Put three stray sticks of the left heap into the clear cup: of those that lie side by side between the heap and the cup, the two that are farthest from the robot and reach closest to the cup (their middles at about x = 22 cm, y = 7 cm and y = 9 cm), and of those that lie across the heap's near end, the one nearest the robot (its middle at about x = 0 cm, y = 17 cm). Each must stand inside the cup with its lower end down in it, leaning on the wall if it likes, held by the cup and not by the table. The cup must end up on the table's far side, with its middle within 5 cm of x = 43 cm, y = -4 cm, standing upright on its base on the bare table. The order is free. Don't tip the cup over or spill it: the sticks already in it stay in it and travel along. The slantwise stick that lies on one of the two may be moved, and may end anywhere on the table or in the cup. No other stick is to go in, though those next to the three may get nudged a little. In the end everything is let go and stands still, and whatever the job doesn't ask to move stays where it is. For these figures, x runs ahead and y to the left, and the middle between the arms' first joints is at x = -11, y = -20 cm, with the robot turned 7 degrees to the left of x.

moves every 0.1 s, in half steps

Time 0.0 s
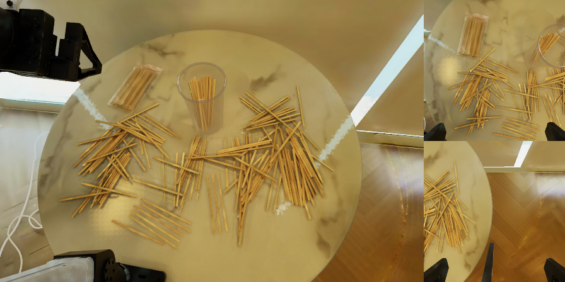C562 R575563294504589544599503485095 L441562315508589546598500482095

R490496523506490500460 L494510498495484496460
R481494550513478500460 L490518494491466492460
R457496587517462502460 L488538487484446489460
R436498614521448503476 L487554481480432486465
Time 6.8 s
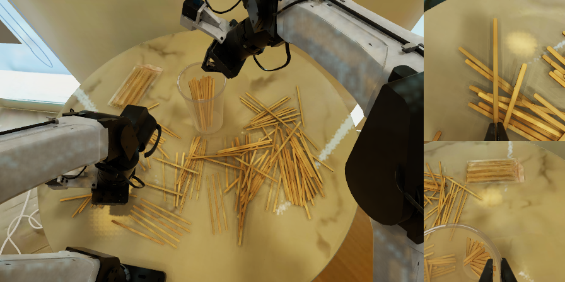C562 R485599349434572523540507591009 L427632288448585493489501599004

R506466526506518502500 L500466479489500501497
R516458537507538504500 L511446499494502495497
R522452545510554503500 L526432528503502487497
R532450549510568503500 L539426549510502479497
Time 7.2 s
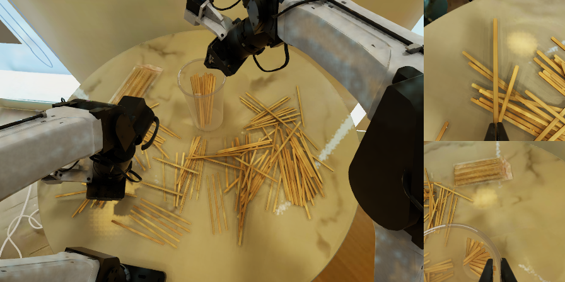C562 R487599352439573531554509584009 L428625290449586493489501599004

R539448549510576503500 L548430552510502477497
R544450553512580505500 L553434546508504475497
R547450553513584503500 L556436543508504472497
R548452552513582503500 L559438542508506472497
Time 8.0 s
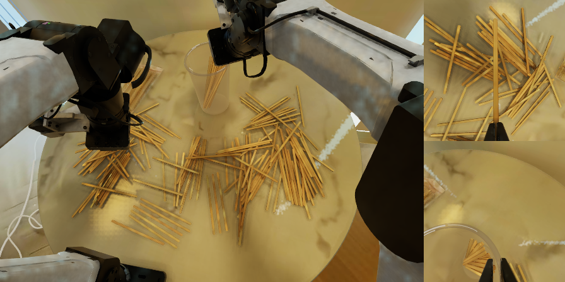C562 R498598360477575562596506528009 L441604309470595510490486599004

R543468548514572502500 L570440544512512468497
R535476546511566502500 L572438546512512468497
R531486540509560502500 L572436546515512468497
R528486535509554502500 L563444541512510474497
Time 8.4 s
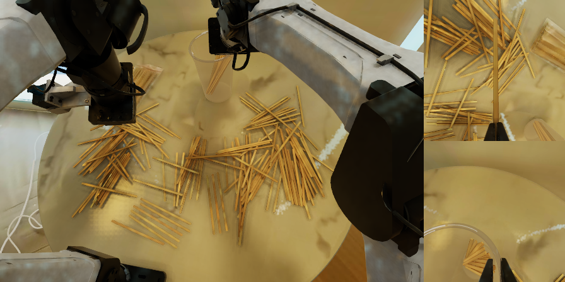C562 R502597366497575567600505499009 L449595317482596519491479597004

R526486531511550502500 L554452536511510478497
R516486530511536502500 L540470521506508484497
R507490532511524502500 L531482510505506488497
R505498525508516499500 L524490502502506491497
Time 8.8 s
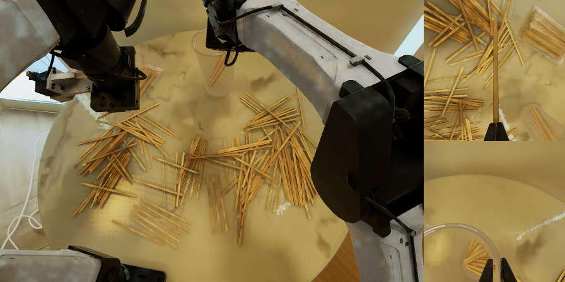C562 R503598369506573568599506485009 L452591320487597522492476597004

R506506518507512498500 L523492504502506491497
R507506511504508498500 L521492503502504491497
R505504510503506497500 L521492503501504493497
R505504510503506497500 L517490504502504494497
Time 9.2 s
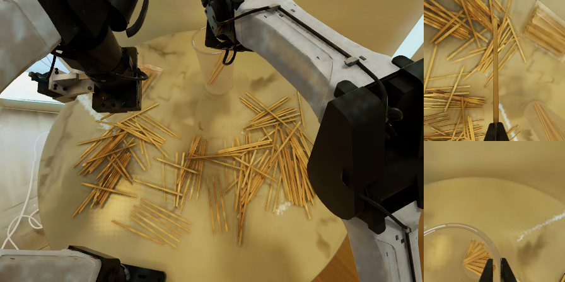C562 R503598370507573568598506483009 L453591320489597522493477597004

R505504510503506497500 L512490505
R506504508503504497500 L505496504
R506504508503504497500
R506504508503504497500
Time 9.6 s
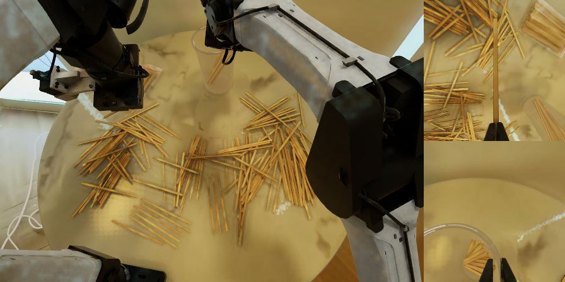C562 R503598370508573568598506482009 L454590320491597523493476597004

R506504505
R505504504
R504504501
R504504501
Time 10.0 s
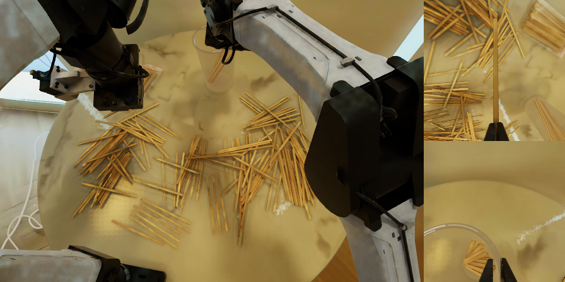C562 R504598371509572569598506481009 L454590320491597523493476597004

R503504500
R501504498
R501504498
R501504498
R501504498
R501504498
R501504498
R501504498
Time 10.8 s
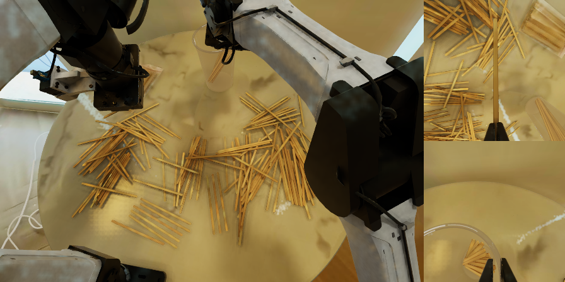C562 R504598371509571569598506480009 L454590320491597523493477597004

R501504498
R501504498
R501502498498500499524
R501500498498500499524
R498496499500498500515
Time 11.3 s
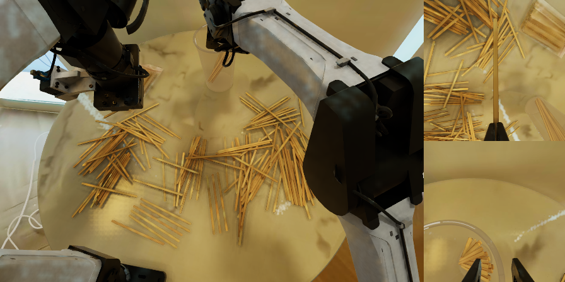C562 R504600371511573568598504480031 L454590320491597523493476597004

R497484500
R494462500508498507500
R492438503511498509500
R500406497514490512500 L521490510501504490497
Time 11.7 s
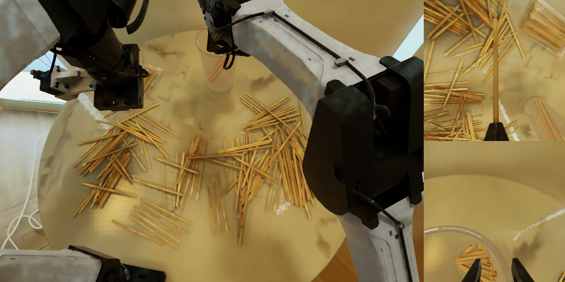C562 R505602370512573567598502481031 L454590320491597523493476597004

R511378491515484513500 L541480520501508480497
R539352473515476513540 L573456547509516465497
R568332458515472516540 L598438563512520455497
R595330439515470516540 L615416578519524447497
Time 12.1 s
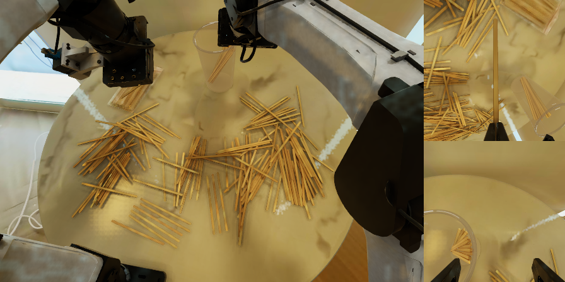C562 R513591365506574567599502489076 L464582330506595530495470595004

R602338427515466513524 L624404583523528443497
R595362405515462510514 L625402581522530440497
R584380393515458510500 L625402578521530439497
R573402375516456509500 L619426573514528444497
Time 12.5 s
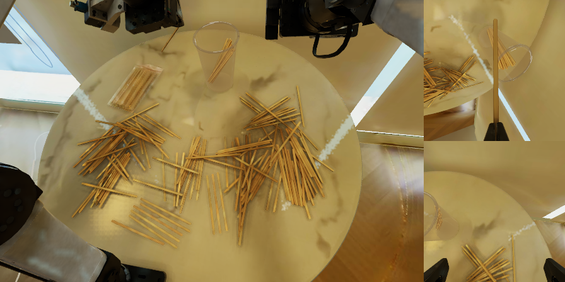C562 R534577350498574567600503500094 L481566345534585540497458591004

R565408369519454508500 L613446568506526447497
R554424367522460508500 L586480550498520462497
R544434372523466507500 L561500536495514472497
R525450397523476507500 L538508517493508481497
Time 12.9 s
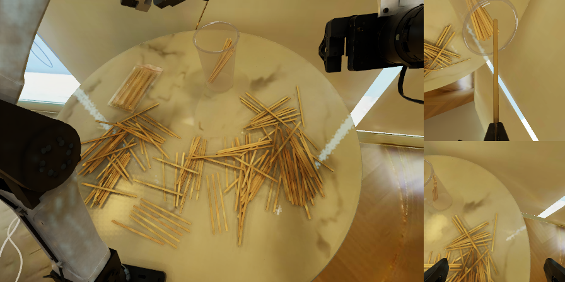C562 R549573328490572569599503511094 L492564354550578537498458591004

R511458425520482507500 L528500513496506486497
R496460462518484507500 L522492508499504489497
R486458485516488509500 L516492503499502489497
R483456496515488507500 L514496496497502492497
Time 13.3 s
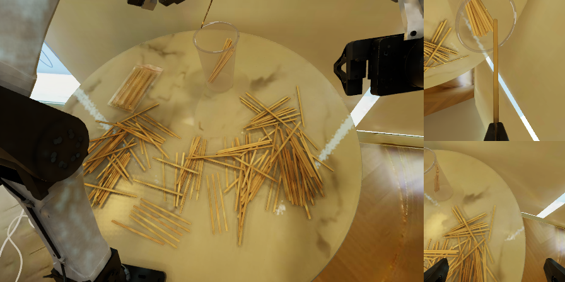C562 R551573321488571570599503515094 L493564356552577537498457590004

R481456497515490507500 L513498498497502492497
R484456497515492507500 L513498498497502492497
R484456497515492507500 L513498498497502492497
R486458498515494507500 L510498498498500493497
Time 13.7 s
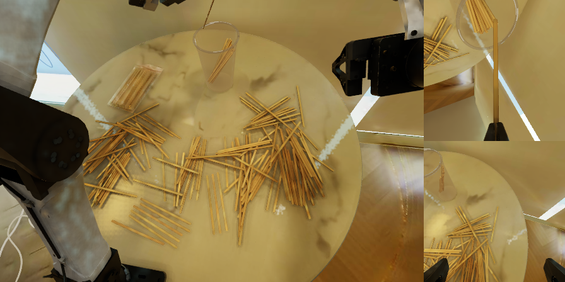C562 R550571321485569571598504517094 L494564356554576536498458591004

R492464501513496506500 L507498501
R496474505510498503500 L504500501
R499484507
R500490506
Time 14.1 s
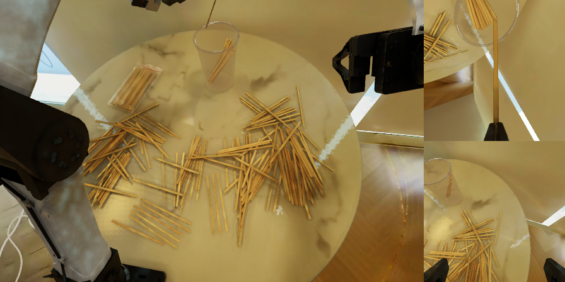C562 R549568320482566573598505519094 L495564356555575536497459591004

R502492504
R502496504
hold
L498496499
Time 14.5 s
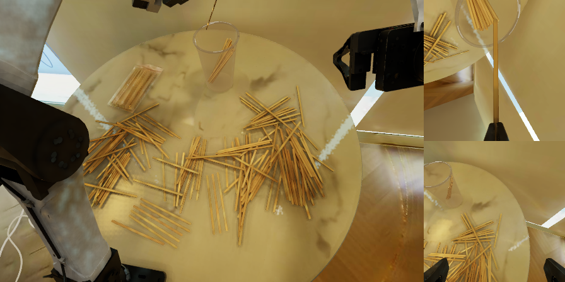C562 R549567321482565574598505519094 L495564356555575536497459591004

L498496499
L498496499
L498496499
L500510506498502499497
L505524512494504498497
L507558529487502500497
L507592548480500499497
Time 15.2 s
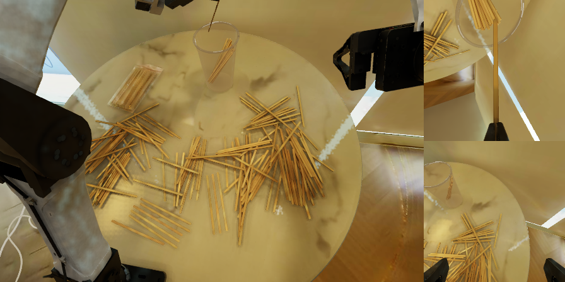C562 R549567321482565574598505519094 L496565356556575534497460592004

L505616559476498500497
L505618559476496500497
L501602554480494502497
L498588548483492501497
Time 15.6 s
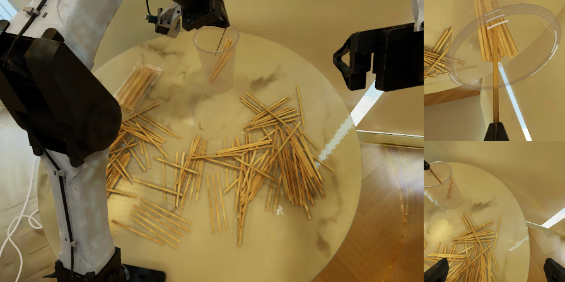C562 R549567321482565574598505519094 L498587364554581522498475597004

L499576541485490503497
L497574534486490504497
L497566529486492504497
L497560521489494504497
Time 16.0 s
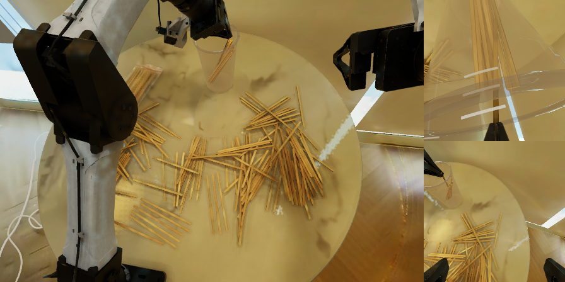C562 R549567321482565574598505519094 L500597369553582519496480598004

L494542516492494503497
L492528506493496505497
L490520505495496503514
L490518505495496503509
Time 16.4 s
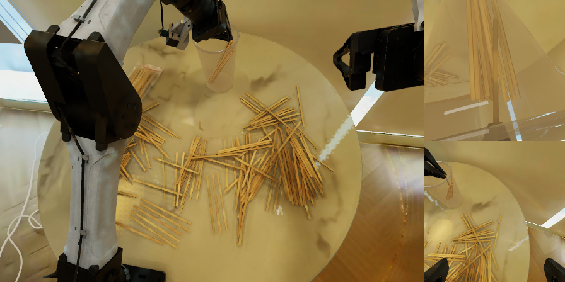C562 R549567321482565574598505519094 L500599369553583518495481598010

L488520505495496503506
L490520505495496503500
L493518502495498503500
L492512501
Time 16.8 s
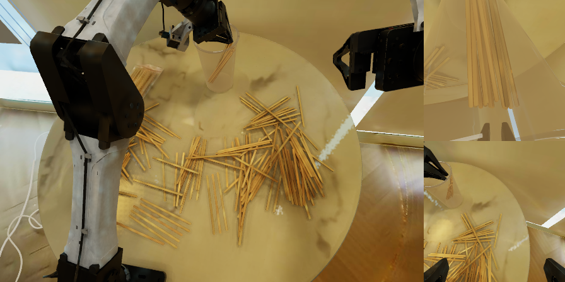C562 R549567321482565574598505519094 L500601370552583518495482598013

L493504499
L493500496
L494498498
L496500499
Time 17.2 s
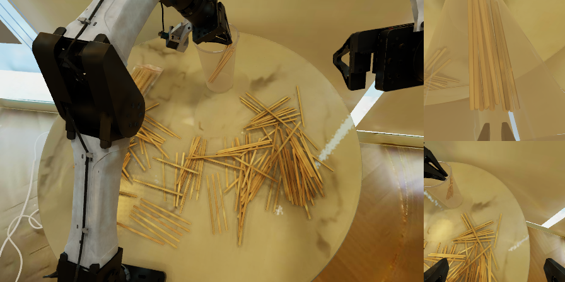C562 R549567321482565574598505519094 L499601370552584517494483598013

hold
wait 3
L494484500504498501500
L489466504510498501500
L478438492516496511500
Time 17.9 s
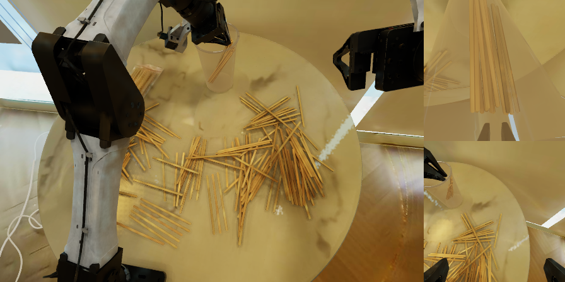C562 R549567321482565574598505519094 L498602370550585517494484598013

L469408481524494518500
L459388446530496536500
L455380417532498549500
L459424385523506565507
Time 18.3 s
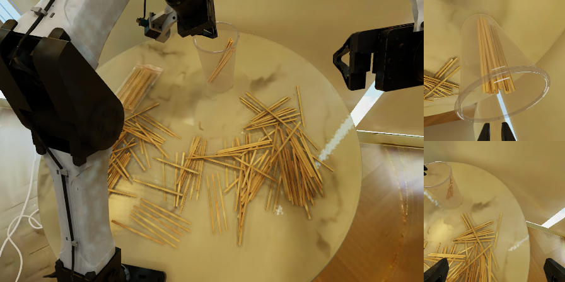C562 R549567321482565574598505519094 L491589362535590527494473596014

L467472369516514574508
L462534375506518582505
L446568391501518585500
L435578416504520588500
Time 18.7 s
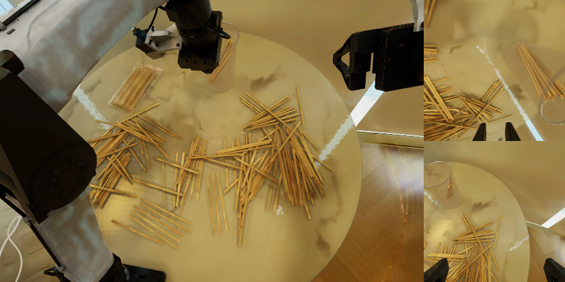C562 R549567321482565574598505519094 L487596340501597523515477596020

L433572434510522587500
L435562453518526584500
L441556465522530579500
L446548480526532575500
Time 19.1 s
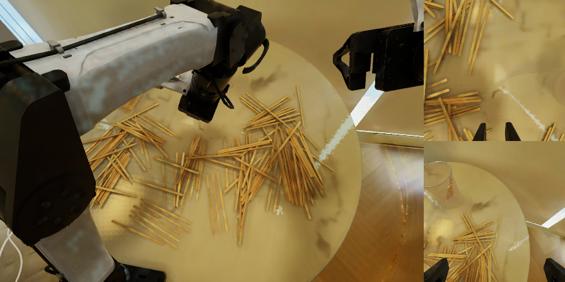C562 R549567321482565574598505519094 L478613328464590524536490593020

L454542489530532570500
L463540494528532563500
L471542494524532558500
L478538495518528547500
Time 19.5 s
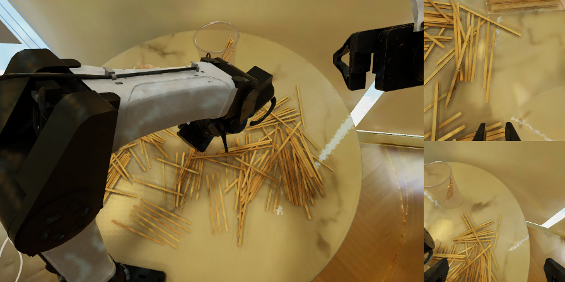C562 R549567321482565574598505519094 L471622323444574538552496585020

L482536490509522539500
L490518497506514526500
L495502503507510516500
L496494505505508512500
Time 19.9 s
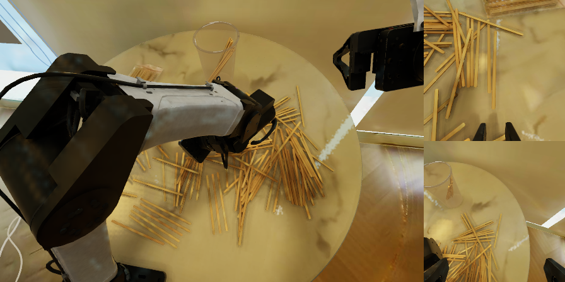C562 R549567321482565574598505519094 L470627322439568542557500582020

L496494502504508511500
L496494499502506510500
L497494497501506508500
L497494497501506508500
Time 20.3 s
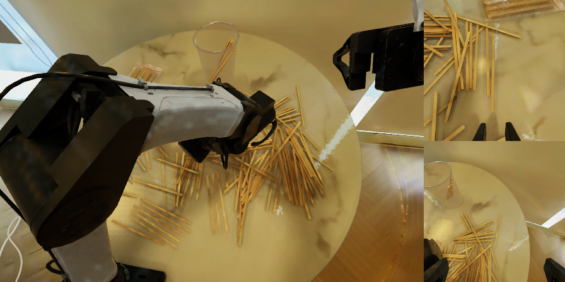C562 R549567321482565574598505519094 L470626323439566544558500581020

L498496499500504506500
hold
hold
hold
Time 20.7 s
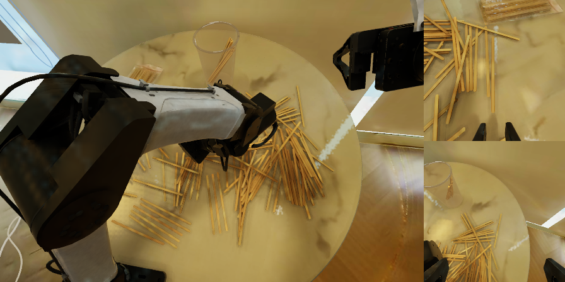C562 R549567321482565574598505519094 L470626323438564545559501580020

hold
L497510510501500498500
L493520520504502495500
L482534524504500495500
L474540525503496497500
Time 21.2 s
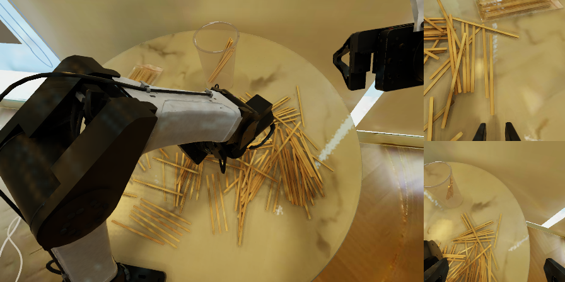C562 R549567321482565574598505519094 L468629323439564546561501580020

L476542522503494497500
L483544517
L491540508501498498500
L492536503500498500500
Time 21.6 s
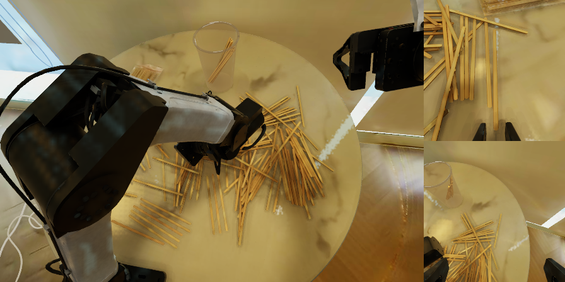C562 R549567321482565574598505519094 L466634324438564545560501580020

L495524506
L495516506
L496516505
L496516502
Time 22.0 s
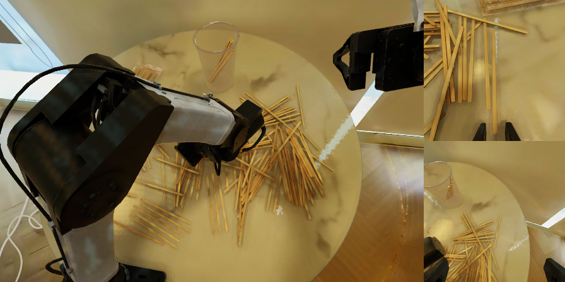C562 R549567321482565574598505519094 L465635325437563546560501580020

L496516502
L496516502498496496500
L497516500495496496500
L498516499495498496500
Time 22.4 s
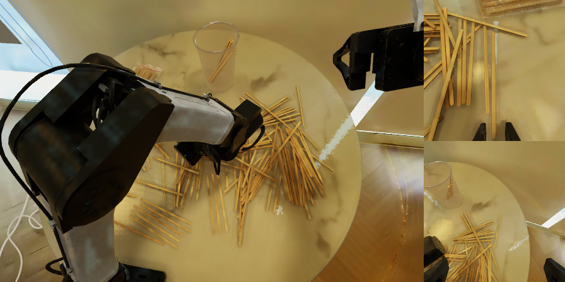C562 R549567321482565574598505519094 L465635326436562547560501580020

L501514496494498495500
L502514494494498495500
L502512494494498495500
L502512494494498495500
L504512495497498495500
L504512495497498495500
L504512495495498493500
L502512494494498495500
L502512494494498495500
L502512494494498495485
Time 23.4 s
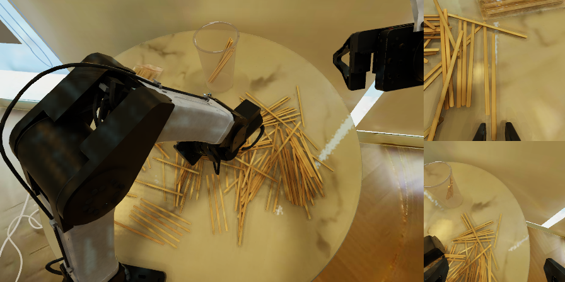C562 R549567321482565574598505519094 L464635326436561546559501580016

L502512494494498495485
L505512497497498495494
L508512497497500495500
L508512497497500495500
L508514497497500495500
L502496489491500498500
L497478479486498501500
